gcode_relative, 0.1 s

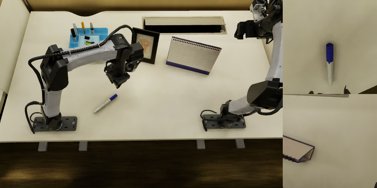R 277 -444 299, 46 -1 -89, 2 -100 2, 92. L 152 110 113, -14 16 -98, -76 -65 0, 30. Camera -303 12 972, 42 -2 -91, -2 -100 1

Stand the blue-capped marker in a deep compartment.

T2 G91 G1 X-2.0 Y2.3 Z-8.4 A0.0 B0.0 C0.0 S30.1
